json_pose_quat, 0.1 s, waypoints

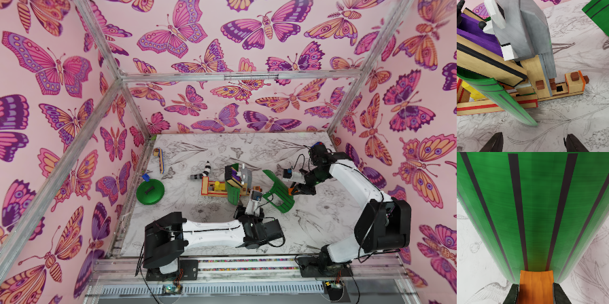R 275 -210 135, 1 46 -89, 98 -16 -7, 28. L 212 2 145, 89 3 -46, -10 -96 -25, 54. Camera -105 73 888, 62 0 -78, -2 -100 -1
{"right": {"position": [0.275, -0.210, 0.135], "rotation": [0.179, -0.745, -0.623, -0.158], "gripper": 0.028}, "left": {"position": [0.212, 0.002, 0.145], "rotation": [0.082, -0.848, 0.107, -0.513], "gripper": 0.054}}

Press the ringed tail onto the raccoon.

{"right": {"position": [0.306, -0.165, 0.145], "rotation": [0.299, -0.664, -0.622, -0.288], "gripper": 0.000}, "left": {"rotation": [0.081, -0.851, 0.109, -0.508], "gripper": 0.055}}
